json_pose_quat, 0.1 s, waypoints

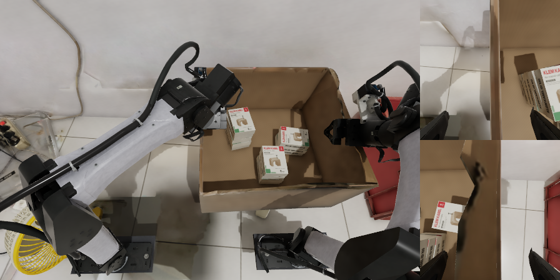R 285 -379 375, 54 3 -84, 0 -100 -4, 90. L 340 17 379, 58 2 -82, 0 -100 -2, 90. Camera -20 2 882, 49 -2 -87, -2 -100 1
{"right": {"position": [0.285, -0.379, 0.375], "rotation": [0.019, -0.959, 0.004, -0.283], "gripper": 0.090}, "left": {"position": [0.340, 0.017, 0.379], "rotation": [0.011, -0.953, 0.002, -0.303], "gripper": 0.090}}

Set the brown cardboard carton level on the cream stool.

{"right": {"position": [0.285, -0.381, 0.377], "rotation": [0.012, -0.960, -0.004, -0.279], "gripper": 0.091}, "left": {"position": [0.340, 0.016, 0.382], "rotation": [0.005, -0.953, 0.004, -0.302], "gripper": 0.092}}
